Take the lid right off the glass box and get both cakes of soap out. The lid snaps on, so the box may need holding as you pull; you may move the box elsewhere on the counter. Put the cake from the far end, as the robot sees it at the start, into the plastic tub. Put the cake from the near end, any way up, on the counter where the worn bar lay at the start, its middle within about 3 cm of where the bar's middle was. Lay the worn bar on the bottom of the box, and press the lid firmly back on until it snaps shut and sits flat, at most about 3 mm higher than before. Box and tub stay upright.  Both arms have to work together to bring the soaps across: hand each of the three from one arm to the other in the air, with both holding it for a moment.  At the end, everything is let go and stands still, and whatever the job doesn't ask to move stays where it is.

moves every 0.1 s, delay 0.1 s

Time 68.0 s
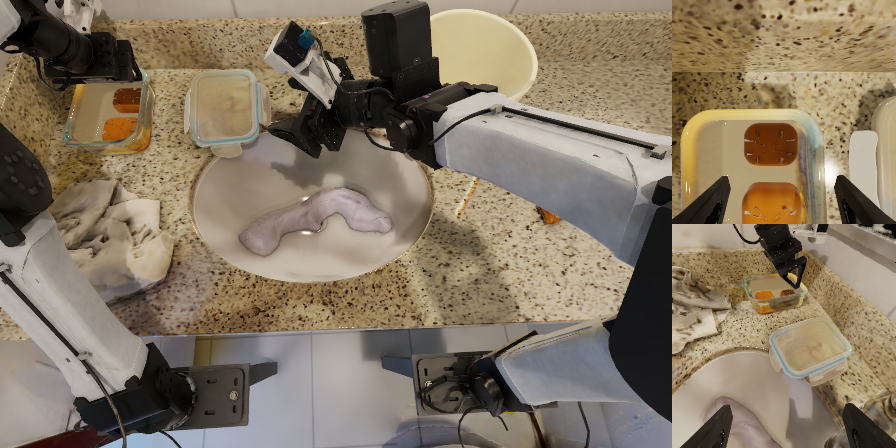C569 R483597333415543532532491594079 L405620366498591541600500505078

L494498500498502499500
L492497503
L490497503498501499500
L493498500
L497498498
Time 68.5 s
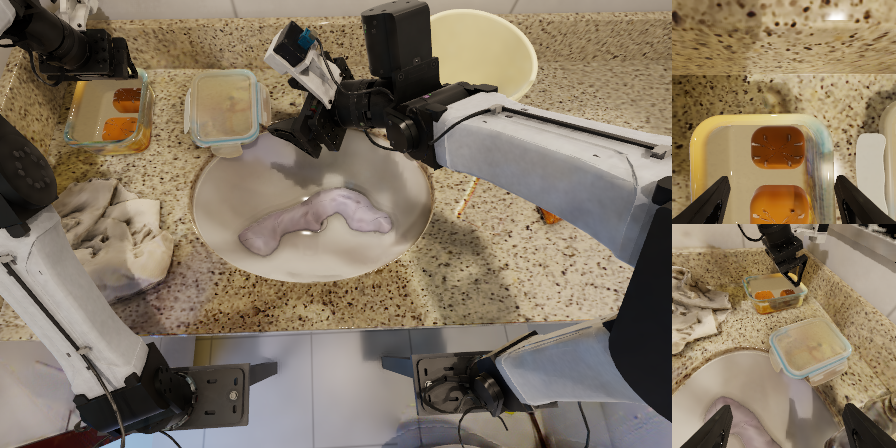C569 R483597333415543532532491594079 L403620367498592540600501504078

L500498497
L500498498
L499497499
L499497500
L499497500
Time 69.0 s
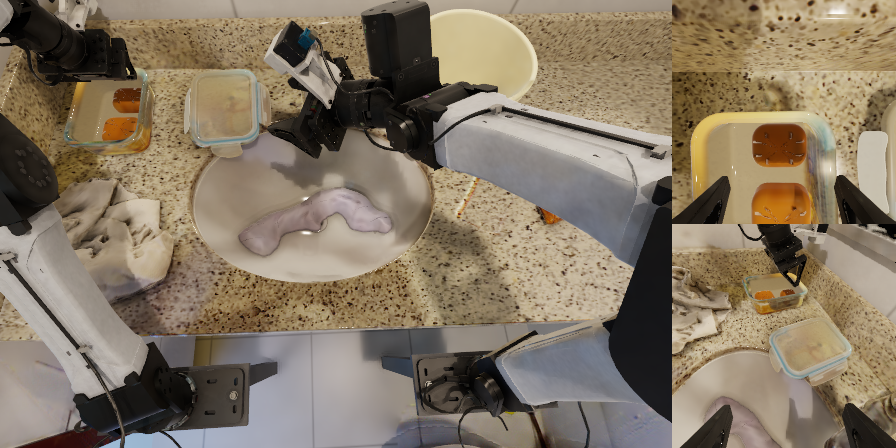C569 R483597333415543532532491594079 L403620367498592539600500504078

hold
hold
hold
hold
hold
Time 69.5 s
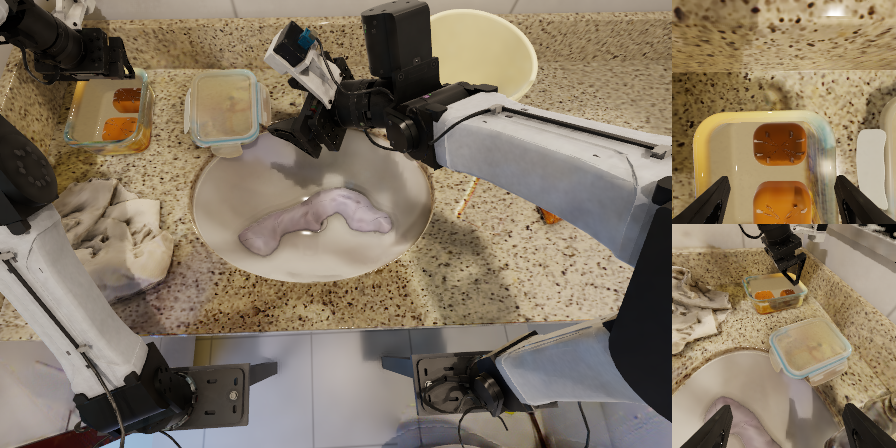C569 R483597333415543532532491594079 L403619366499592538600499503078

hold
L499511504501500492500
L498523507501499483500
L497528506501499481500
L499527503500499482500
L505521500500499487500
L509514504502500492500
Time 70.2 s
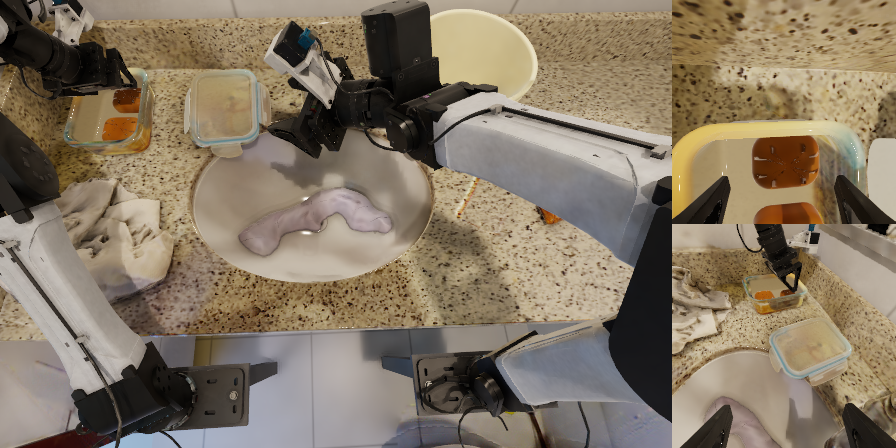C569 R483597333415543532532491594079 L400630367515591538598482505078

L508514504502500496500
L507520502
L506520501
L504518501
L503515501
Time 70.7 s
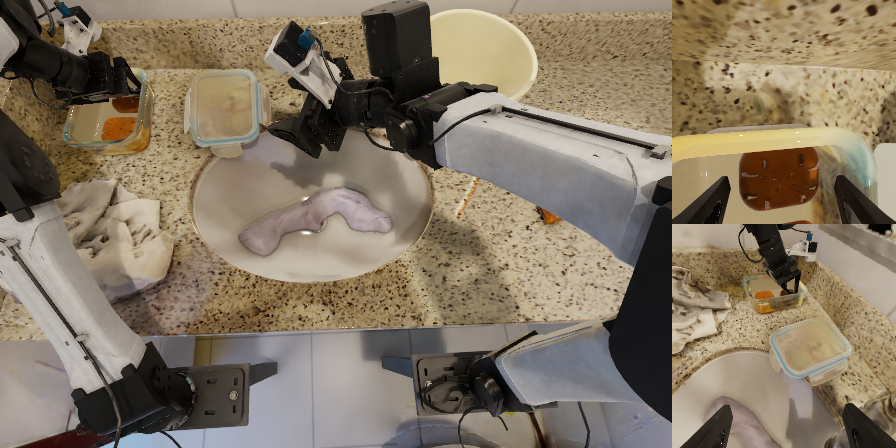C569 R483597333415543532532491594079 L401633369518590540598479503078

L503515500
L501515499499499503494
L500516498498499506495
L498514496497499510495
L495510496497498513500
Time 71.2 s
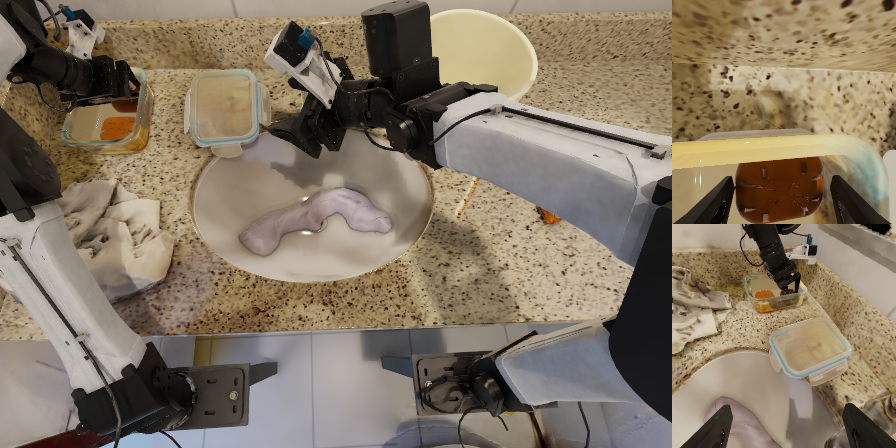C569 R483597333415543532532491594079 L401636369515590541598482503071

L495508495497498515500
L495505495497499516500
L496504495497499514500
L498504495497499511500
L499503495497500508500
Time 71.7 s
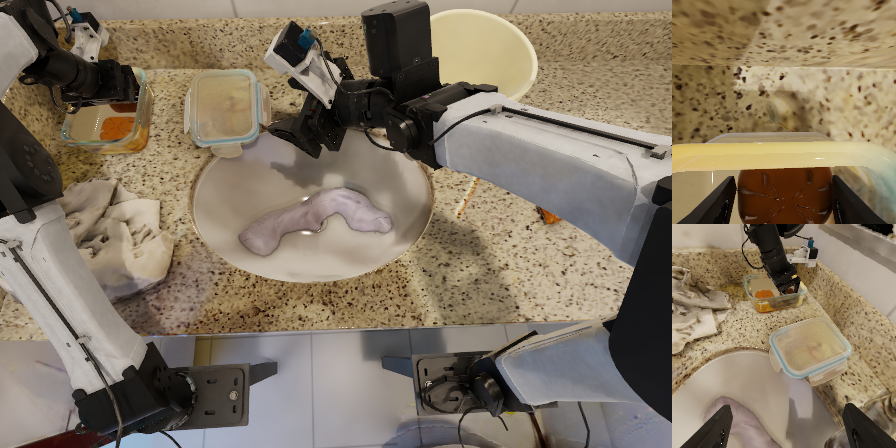C569 R483597333415543532532491594079 L399637370504591541600493504069

L501503495498500506500
L501503495498500505490
L502503495498500505490
L501500496498500504487
L502500497498500502488
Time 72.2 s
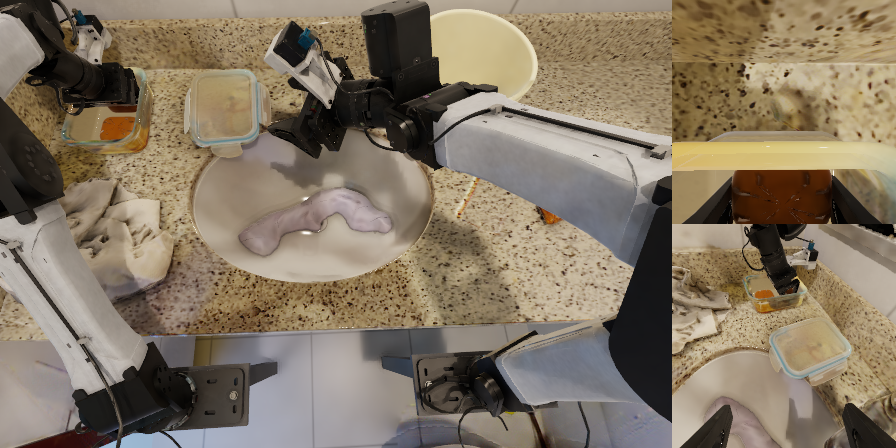C569 R483597333415543532532491594079 L399638369500591540600498505065

L502500497498500501489
L500500500500500500490
hold
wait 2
L502500498
L503500496499500498490
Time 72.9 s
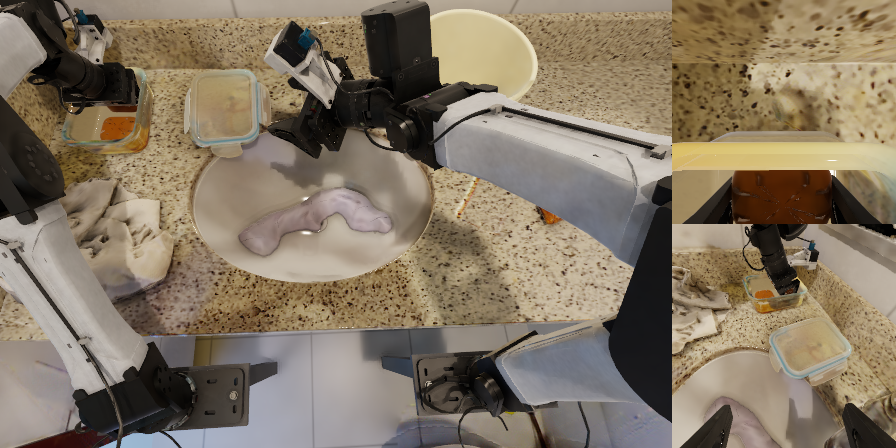C569 R483597333415543532532491594079 L398638369498592540600500505065

L503488496
L503476497
L502452497
L501429500
L509419503504502497490
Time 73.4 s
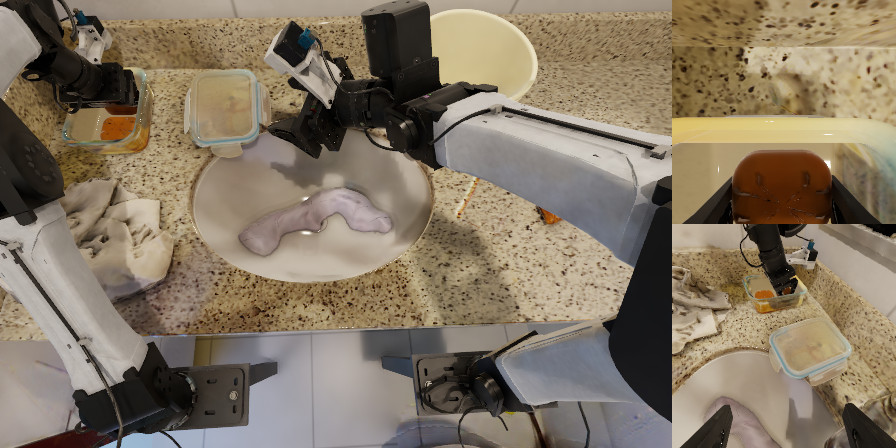C569 R483597333415543532532491594079 L399632366499594535600499505065

L519424498505503493490
L533444487502505488490
L541453484502507485490
L545456486505507484490
L547458488507507483490
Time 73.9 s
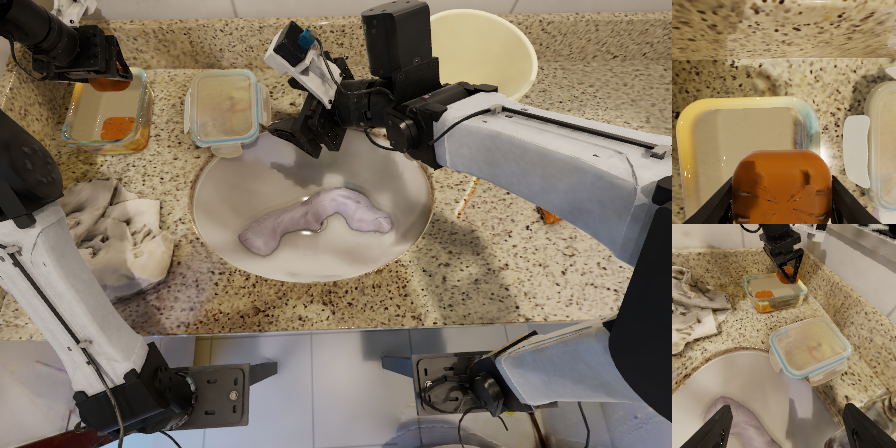C569 R483597333415543532532491594079 L408616363509594532600490500065

L549464488507507482490
L548469490508507482490
L549473491508507482490
L548474492509506482490
L548471496510506482490
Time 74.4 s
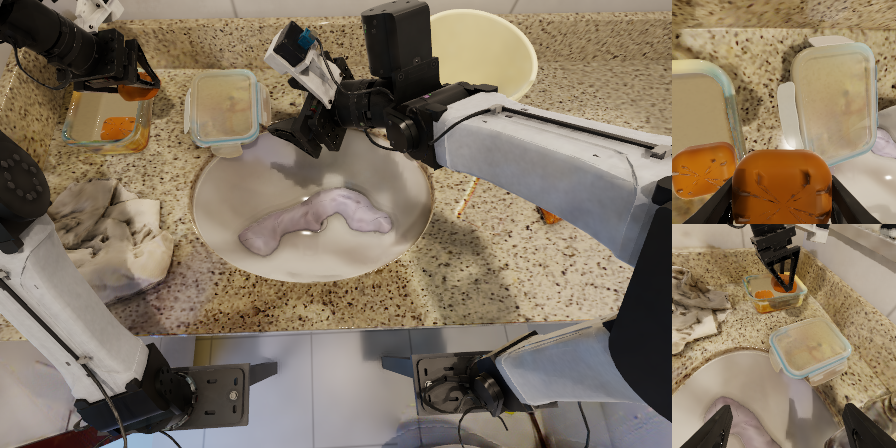C569 R483597333415543532532491594079 L426614353529592528596473492065

L548470497511505482490
L547469497511505481490
L548470496510505481490
L548470496510505481490
L548471496510505480490
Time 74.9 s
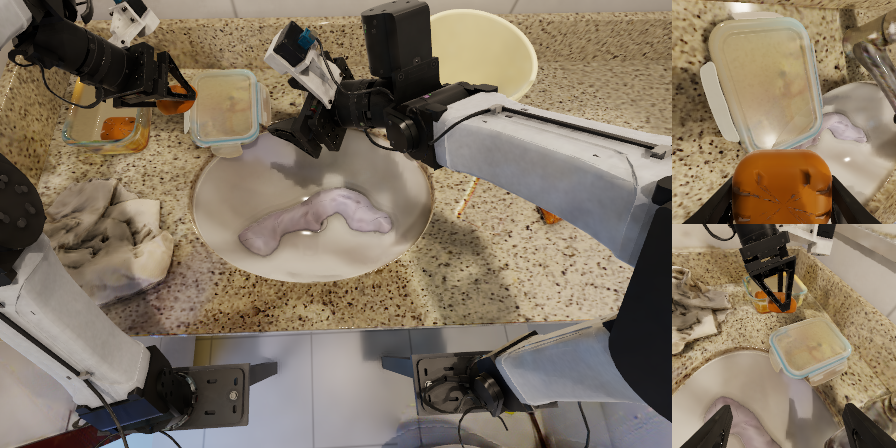C569 R483597333415543532532491594079 L442612346545585526589458484065

L549471495509505480490
L547470496509504480490
L535470501509503483490
L529471503509502485490
L525471504509502485490
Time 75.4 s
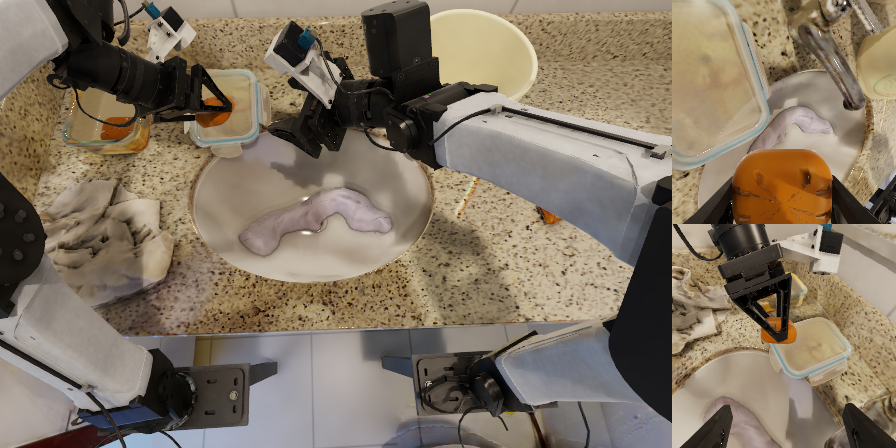C569 R483597333415543532532491594079 L457611341559578523581445479065

L525473502508502486490
L526473502507502486490
L524472503507502487490
L521472503507502487490
L518473504507501488490
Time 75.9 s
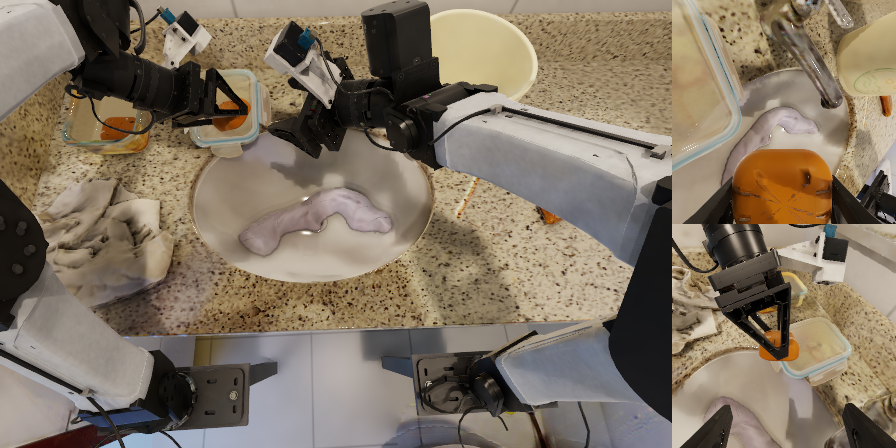C569 R483597333415543532532491594079 L464611339565573522576439477065

L514473505507501489490
L514473505507501490490
L514473505507501490490
L515474503507501490490
L516474503507501489490
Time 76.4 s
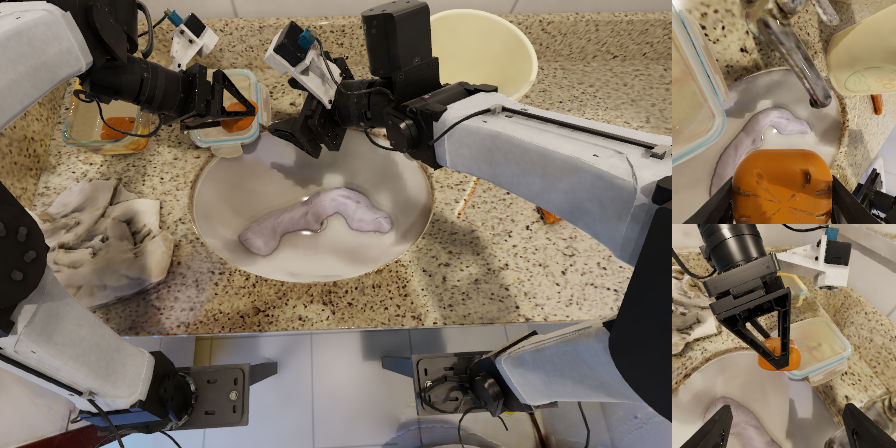C569 R483597333415543532532491594079 L467610338567571521574437476065

L513474504507501490490
L510473507507500491490
L508474507507500492490
L507474507506500492490
L507474506506500492490
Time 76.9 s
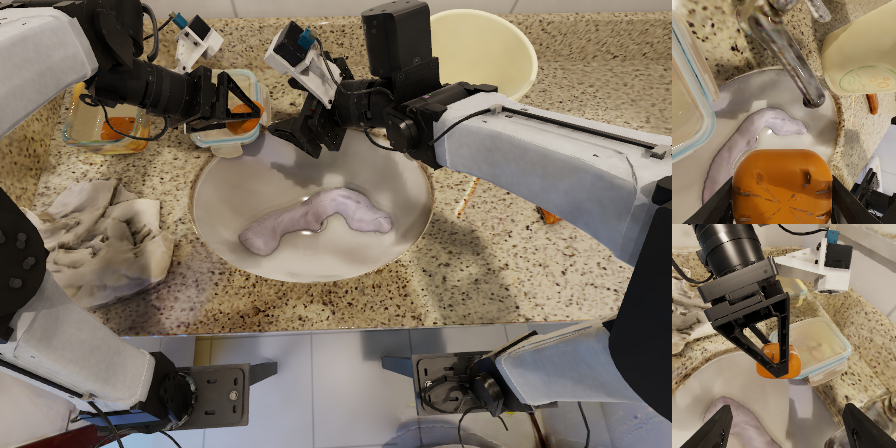C569 R483597333415543532532491594079 L468610337569570521573436475065

L507475506506500492490
L506476506506501493490
L505481506505501494490
L502488505503501496490
L500494504
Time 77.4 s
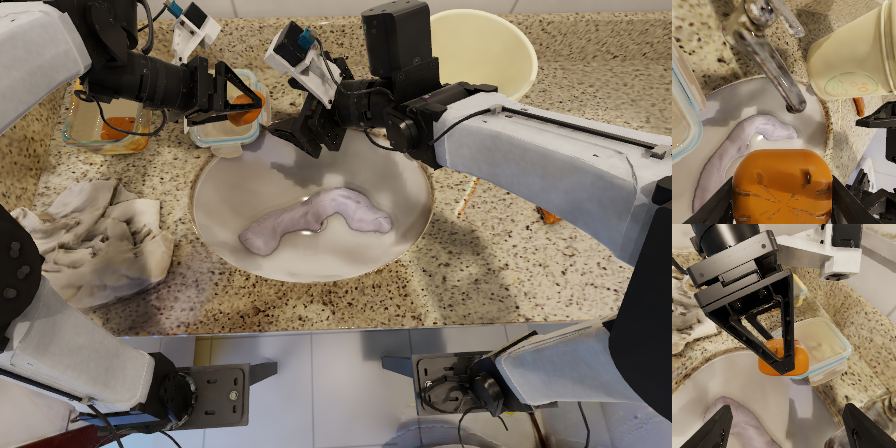C569 R483597333415543532532491594079 L470604338573564524568433472065

L499498502
hold
L499502501
L499502501
L499503500
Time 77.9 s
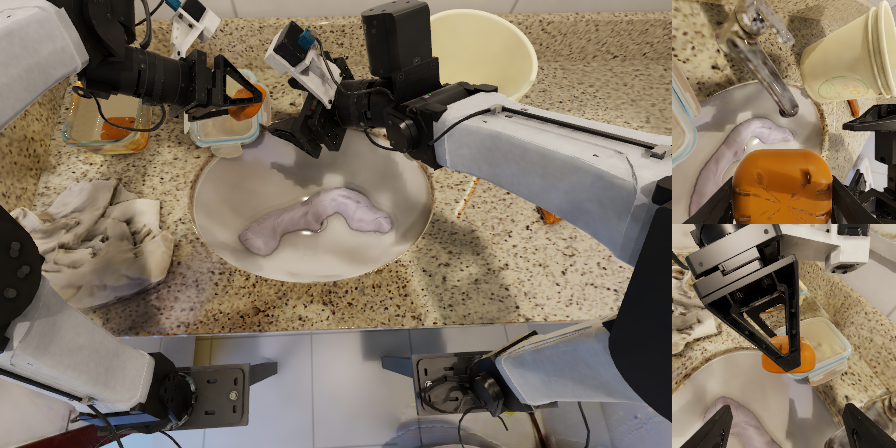C569 R483597333415543532532491594079 L471603339574563525567432471065

L499504499
L499504499
L499504499
L499504499
L499504499
L499504500
L499504500
L499504500
L499503500
L499503500
R490499503501500501500 L499503500
R482498507502500502500 L500503500
R484497508502500502500 L499502500
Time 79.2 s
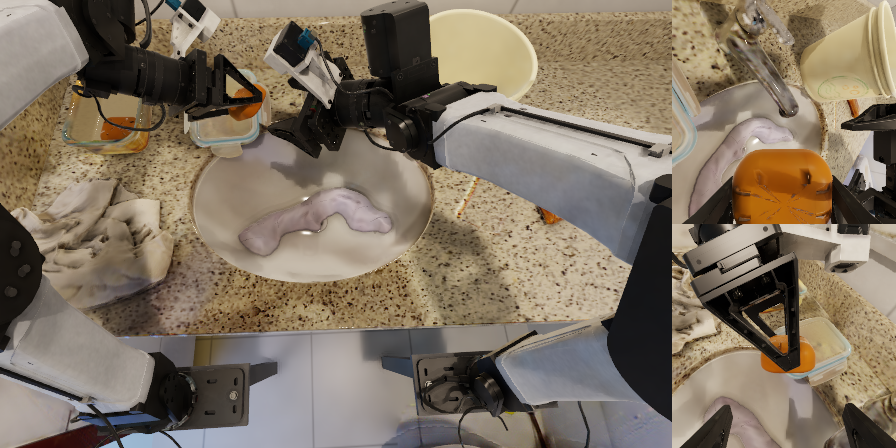C569 R482598334416543533532491594079 L471603339574563524567432471065

R483495506502500503500
R484494506502501503500
R483496507502501503500
R483498507
R487499505
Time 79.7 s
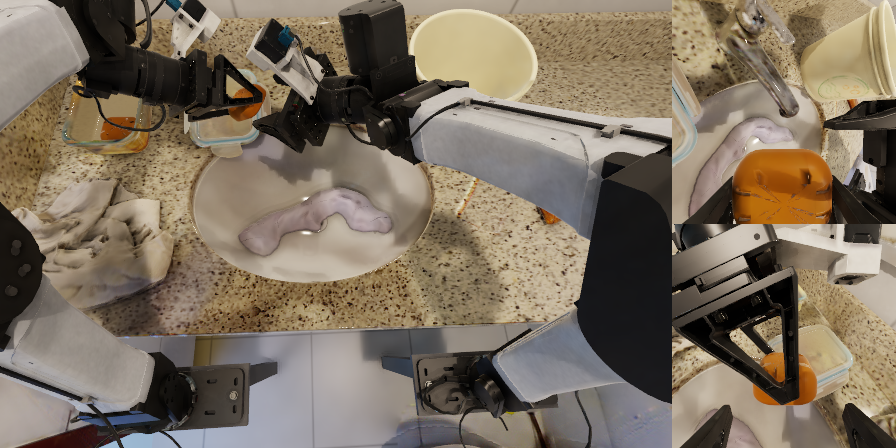C569 R476599336415541533532490594079 L471603339574563524567432471065

R489498505
R490498504
R490497503
R490498502
R490498503
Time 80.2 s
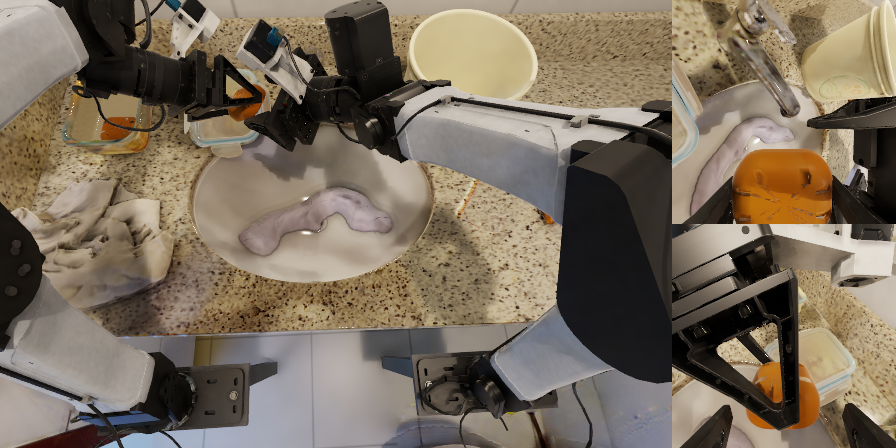C569 R473600338415541533532490594079 L471603339574563524568432471065

R491497503
R493497502
R495496501
R496496500
R496496500
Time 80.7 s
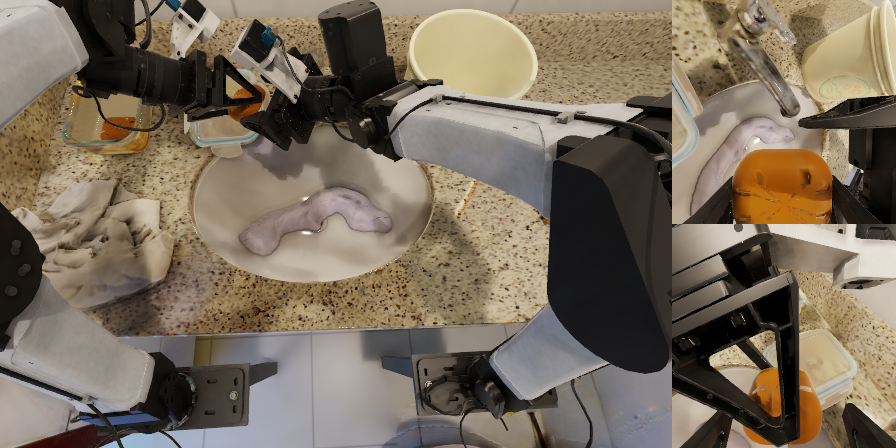C569 R472600339415541534532490594079 L471603339574563524568432471065

R496496500
R496497500
R498498500
R499499500500500501460
R500501500500500500460
R500501500500500500479
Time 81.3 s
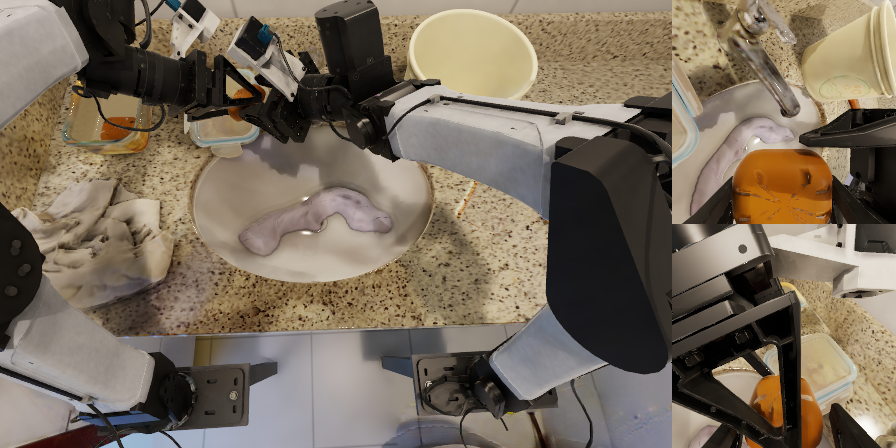C569 R470599338414539533532490594051 L470603339574563524568432471065

R501501502500501500489
R501501501500501500489
R501501501500501500489
hold
L501501499499499500514
L501501499499499500510
L490491495499499500514
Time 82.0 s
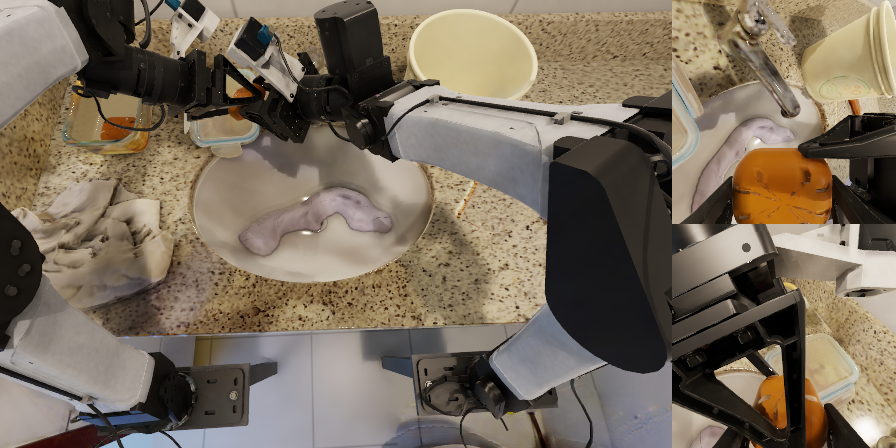C569 R471600339415540534533490594051 L470604339574563524568432471076

R500498499 L478481492500500500505
R500497498 L479480493
R500497498 L474477495500496501500
R500497498 L473479493498493501500
R512491498497504499490 L471484496496487503500
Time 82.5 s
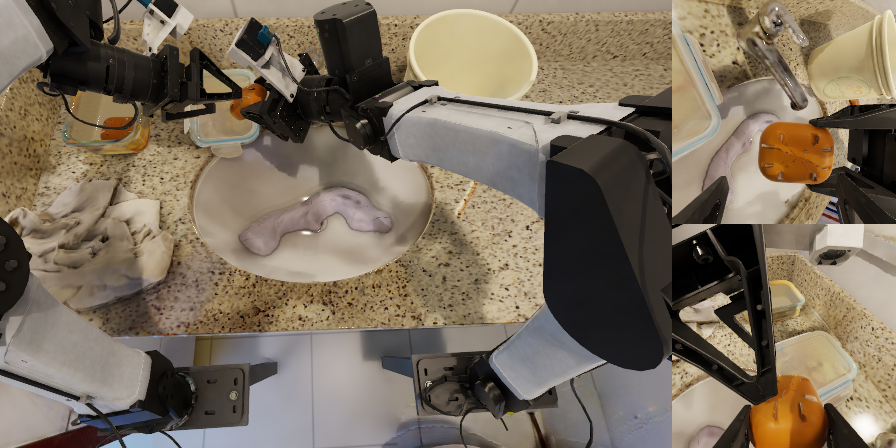C569 R471600339415540535534490594051 L462601337572565525569431478080

R524484498494510497490 L468487500495482505500
R535476498491516495490 L470490504494478506500
R541469499490519494490 L471494505493476506500
R544469500489521494490 L470499506492475507500
R545475501487521493490 L468502508491474507500
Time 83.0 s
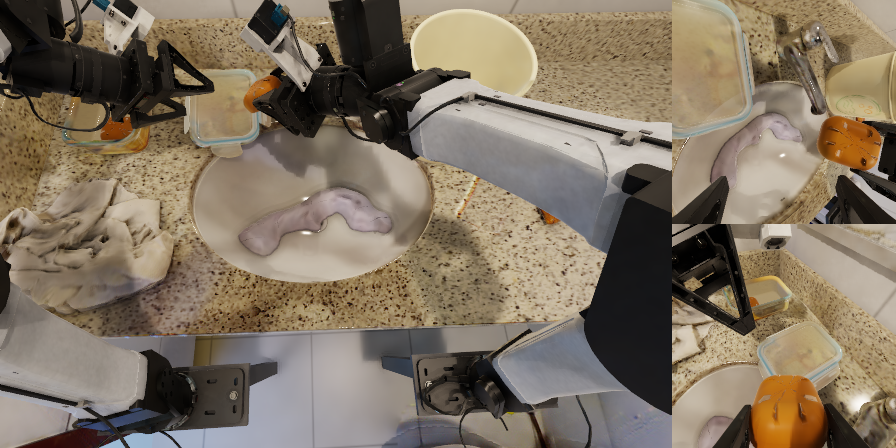C569 R480593338422546543547496588051 L451601338562571534575434502080

R545477502487522493490 L468502509491473507500
R546475503488522493490 L467501508492472507500
R547475502489522493490 L467501507492472508500
R548476502490521494490 L466500508492472508500
R549479502491521494490 L465499508492472508500
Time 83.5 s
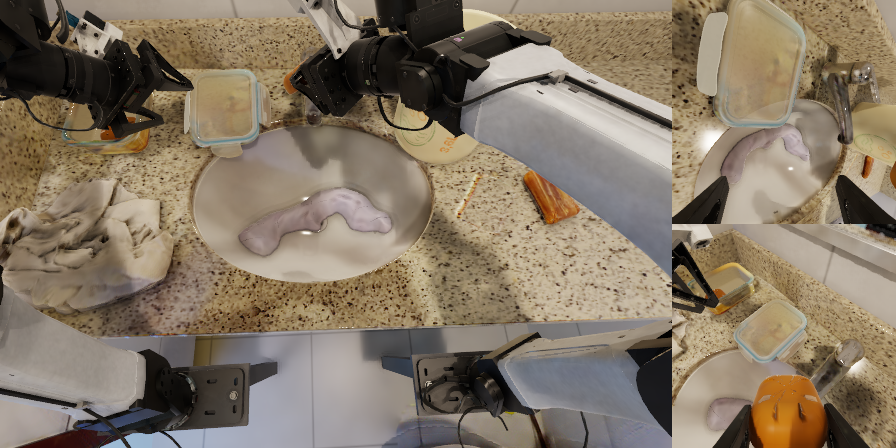C569 R496586341439558554568503574051 L440606340545580539574442534080

R550481501491520494490 L464498509493472508500
R550483501491520494490 L463498511493472509500
R550482501492519494490 L463498513493472509500
R550484501493519495490 L462501513492472509500
R550485500493519495490 L462506511490471508500
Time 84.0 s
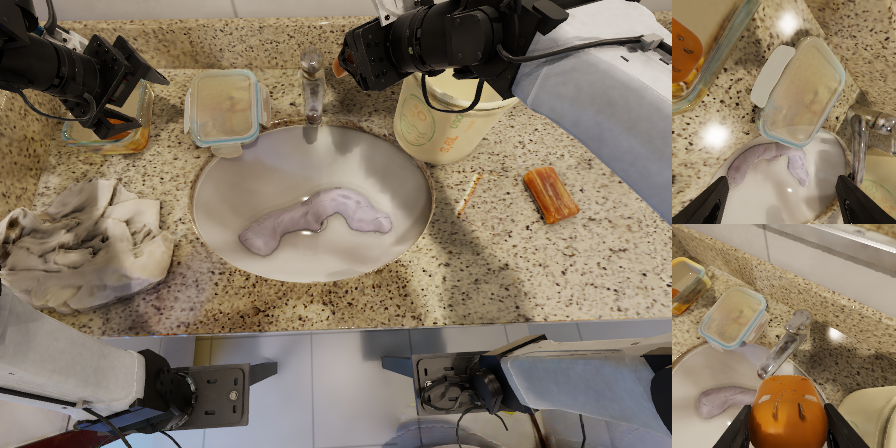C569 R513582345456567560583505555051 L430607342526588540564453561080

R550486500493519495490 L462509508489471507500
R550486501493518495490 L463509506489471507500
R549487502492518495490 L464509505489471508500
R549491502491518495490 L465509505489471508500
R548497502489518494490 L466510504489471508500
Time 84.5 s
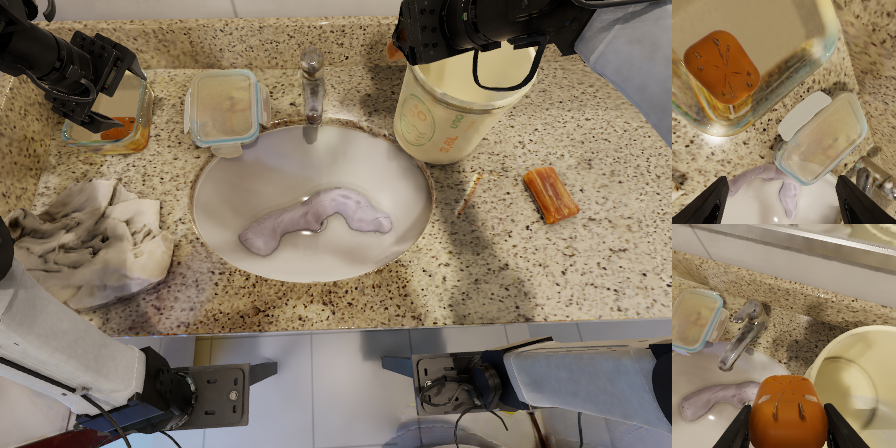C569 R531577348473572564594504534051 L419611346509594534544466583080

R545502501488517494490 L468510503489473508500
R533504498489513495490 L475507500492479507500
R526503496491510496490 L478506499493481506500
R521501494492508496490 L479505498493482506500
R522499496493508496490 L478506502493482506495
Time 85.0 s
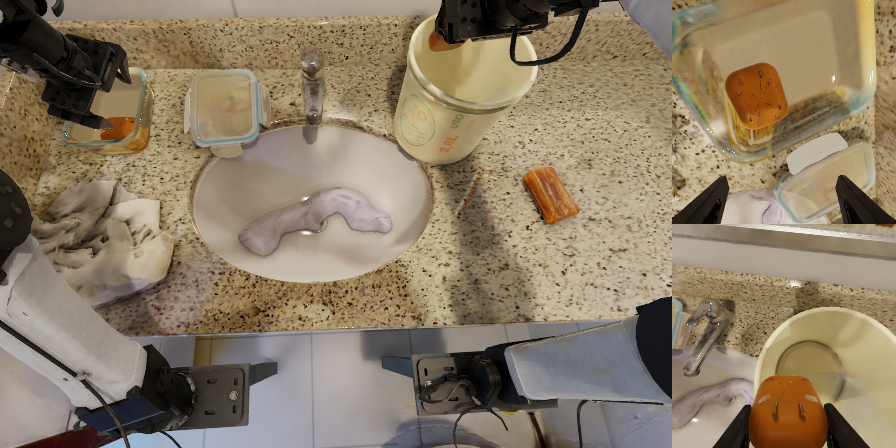C569 R543578350485579560598504519051 L412615348498597525524476594080

R523499498493508496490 L478508502492481506495
R518500497494507497490 L482506498493485505500
R517500496494506497490 L483505497493486505500
R515500495494506497490 L484504496494487506500
R516499496495506497490 L483503498494487506500
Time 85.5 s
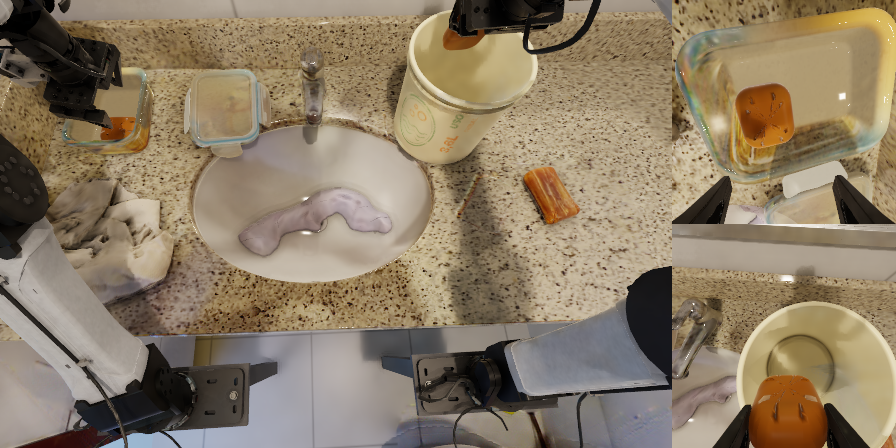C569 R547577352490581557599503513051 L408618349492598518511482598076

R514499495496505497490 L486503496495490505500
R513500495496504497490 L487503496495491505500
R513499496496504497490 L486503496495490505500
R514499497496505497490 L485504498495489505500
R515499497495505497490 L485505498495489505500
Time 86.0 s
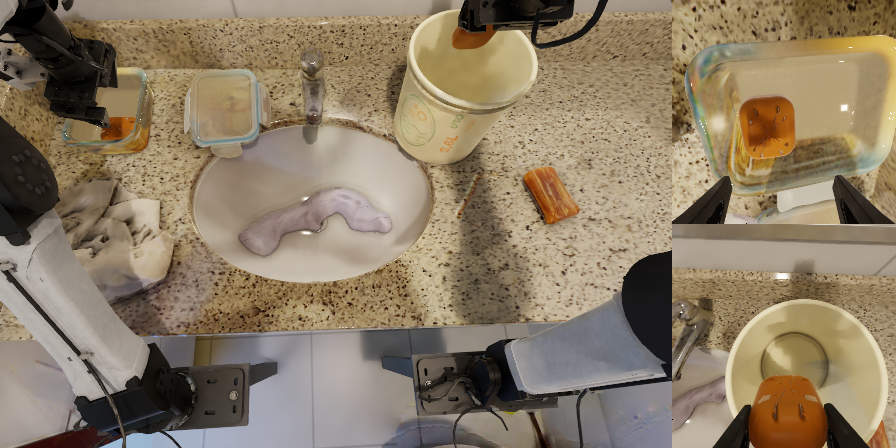C569 R551577352493582556600502509051 L405620351488598514501486599076

R512499495496504497490 L487503495495492505500
R509499494496503498490 L489501494496494504500
R507500493496502498490 L491499494497496504500
R506499494497502498490 L491498495497496504500
R506499495497502498490 L492498496497497504500
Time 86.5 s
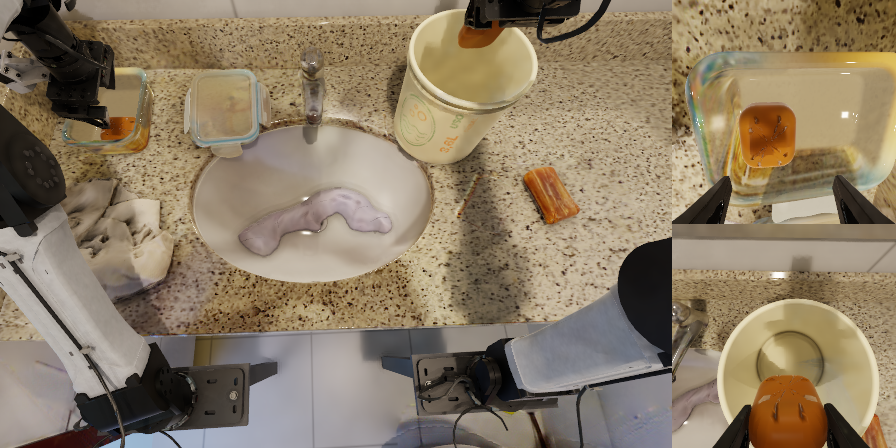C569 R552577353495583555600502507051 L404621351487599511497488599076

R506499495497502498490 L492498496497497504500
R505499496498502498490 L493500497498498503500
R504501496 L495501496498498502500
R502502497 L497501498
R501501498
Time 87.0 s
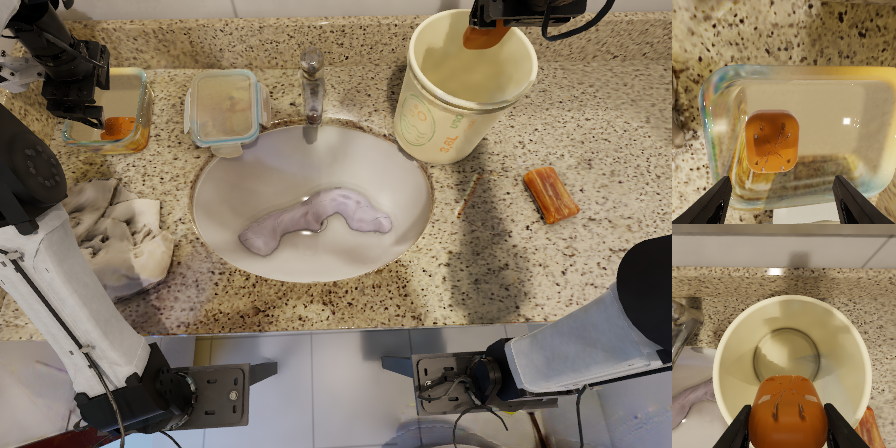C569 R554577352497585553600500505051 L402621350483598508494490599076

hold
hold
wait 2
R500513503
R501526507
R501536511500500500490
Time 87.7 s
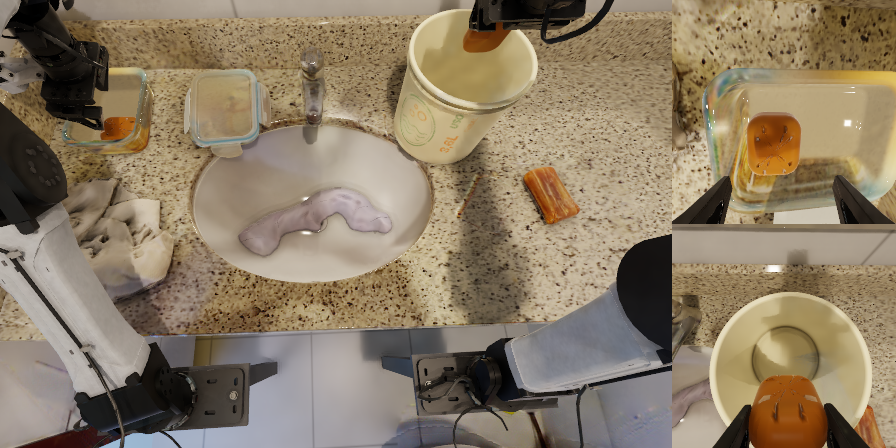C569 R554581351498586551600500505051 L402621350483598508494491599076

R501534515
R501531519504500501490 L501507501499501500500
R501533521504500501490 L500514502498502500500
R501536522503500501490 L500519502497503500500
R500539522 L499522501497503500500
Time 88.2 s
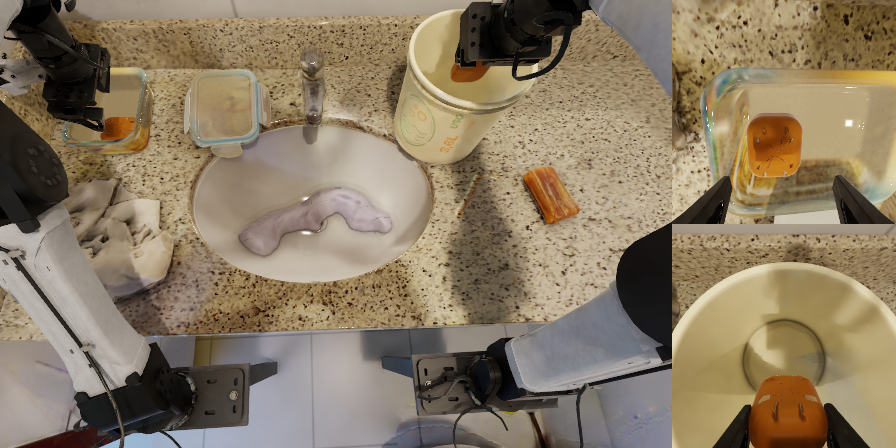C569 R555596354499587549600500504051 L402624349484598506494493600076

R499540521 L499521500497503500500
R498540519502499501490 L500520499496503500500
R498539519 L500522498496502500500
R498538519501499501490 L501523497496502500500
R498527515 L500516497497502501500
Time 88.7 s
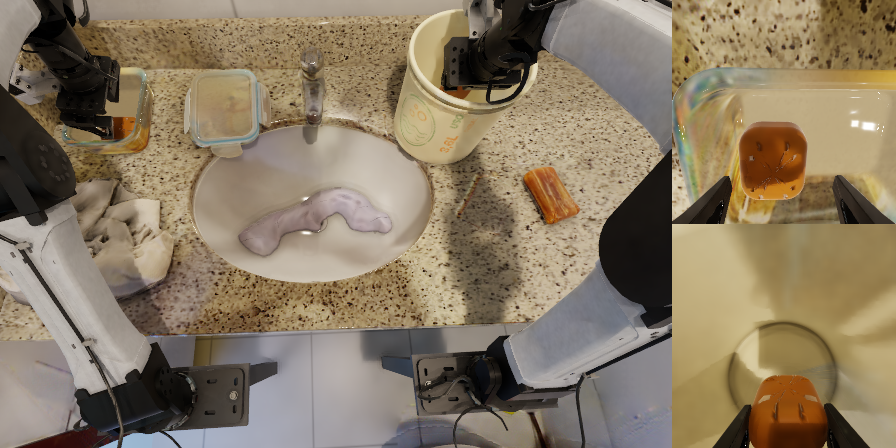C569 R555612359499588547600500503051 L401630350484599504494495600076

R498522512 L500514498498502501500
R498518508 L500515500
R498520506501499500490 L500518501
R498523505 L501520501498502500500
R498518504 L501516500498502500500
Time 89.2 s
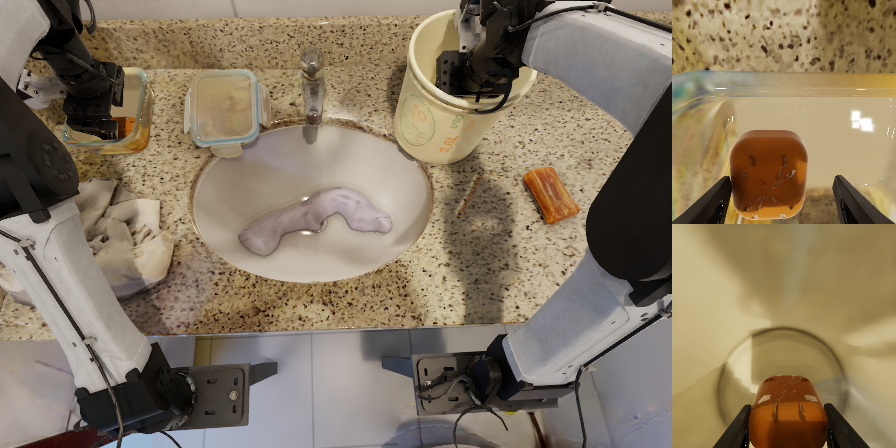C569 R555619361499588548600500503051 L401634351484599503494496600076

R498516502499499501490 L501512499
R498514502 L501508498
R498515502 L501508498
R498514501 L501508497
R498515500498499501490 L502508498
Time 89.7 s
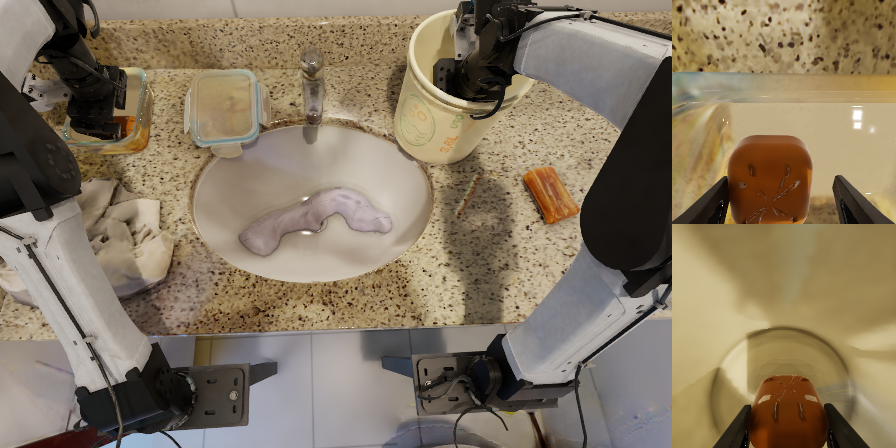C569 R555623361499588547600500503051 L401635351484599503494496600076

R498515500 L502507497
R498516500 L502505497
R498515500 L502504497
R498513500 L502502497
R498510501 L502501497
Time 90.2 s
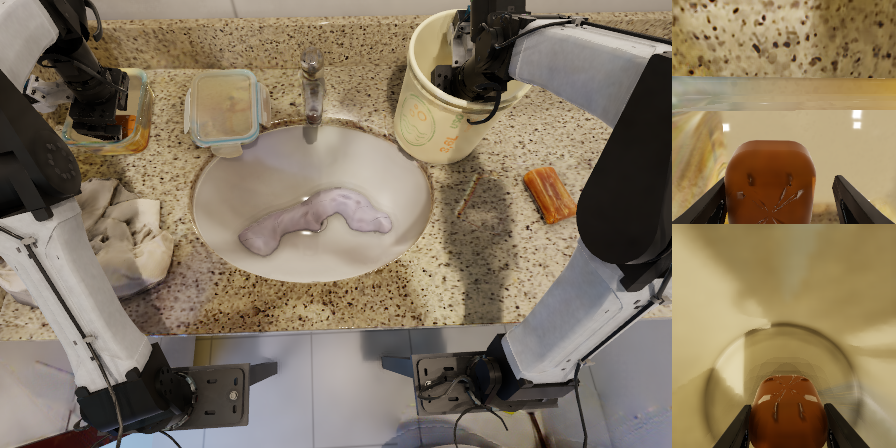C569 R555625361499589546600499503051 L400636352483598504495495600076

R499508501 L502501497
R498508501 L502501497
R498508500 L502501497
R498508500 L501501497
R499507500 L501501498
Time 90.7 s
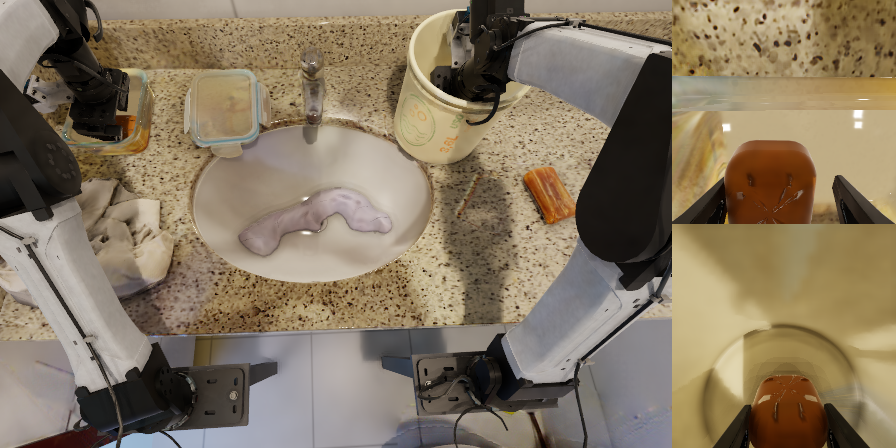C569 R555626361499589546600499503051 L401636351484599503496496600076

R499505500
R499502500
R499502499
R499502499
R499502498
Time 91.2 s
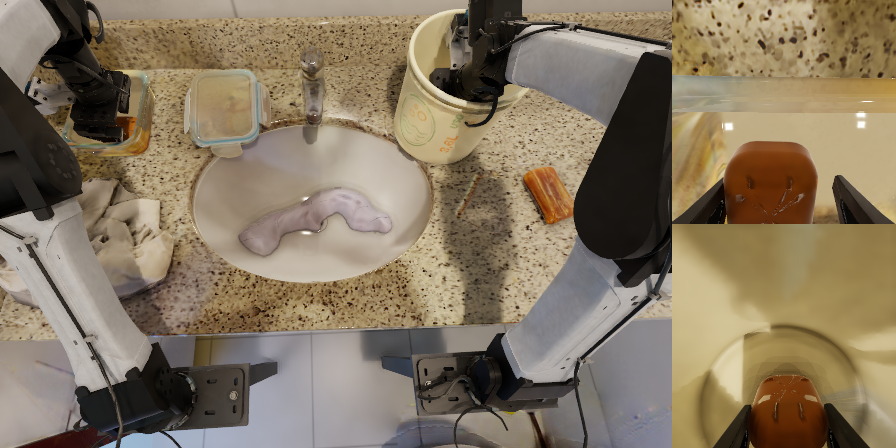C569 R555627362499588547600500503051 L401637351484599502496497600075

R499502498
R499502498
R499501498
R499501498
R499501498
R499501498
R499501498
R500501498
R499501498
R499501498
R500501499
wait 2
R500501499499500500514 L500499501500500500472
R500501499499500500507 L500499502500500500472
R500493499500500500515 L499498504501500501484
R501485501501500499507 L499498505502500501488
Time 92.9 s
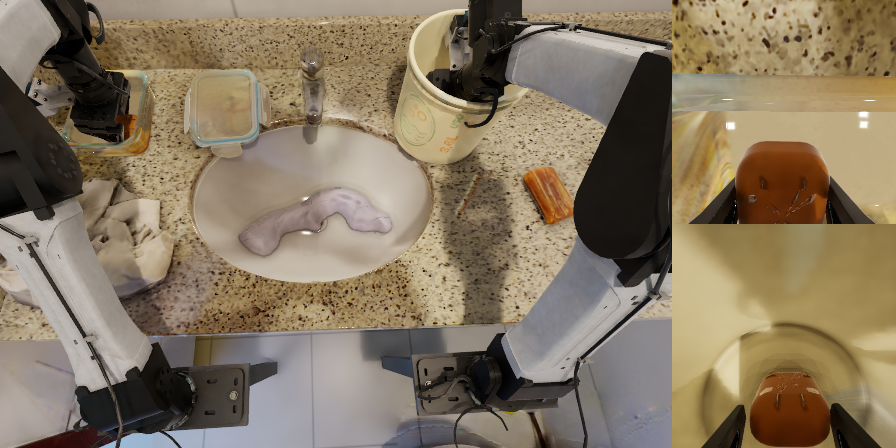C569 R555628361497589545600501504062 L401637350484599501496498600059

R502469501503500499506 L499491505503500501488
R502453502506500499500 L499485505504500501488
R502445505508501499500 L499482505505500501490
R502426501510501499500 L499463507508500501490
R502415495511501499500 L499443509511500501490
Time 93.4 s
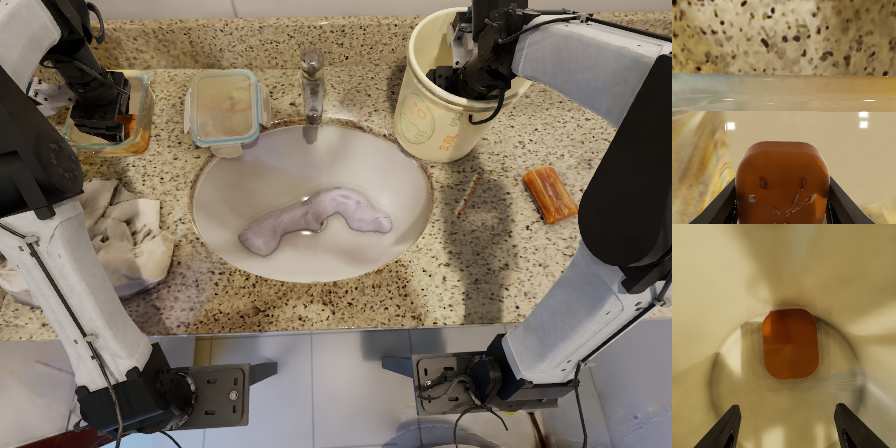C569 R555621359497590544600501504067 L401637350484599501496498600059

R503408487510501499500 L502426509515500499490
R503429489508501498500 L502431508515500500490
R503432486506501498500 L504426505516500498490
R502438481503501500500 L516433499515499490490
R502433476503502502500 L529438493514499483490
